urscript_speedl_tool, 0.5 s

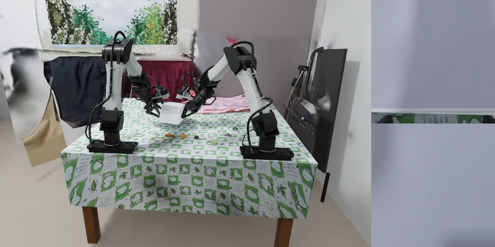R -5 388 1266, -68 73 -4, 17 21 96, 69. L -125 374 1281, 68 73 0, -21 20 -96, 73. Camera 440, 0 32 95, 100 0 0

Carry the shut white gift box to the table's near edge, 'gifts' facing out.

speedl(in_tool([-0.056, -0.014, -0.057, -0.26, 0.03, 0.26]), a=5) # right
rq_move(67) # right
speedl(in_tool([0.042, -0.017, 0.065, -0.26, 0.07, 0.22]), a=5) # left
rq_move(60) # left
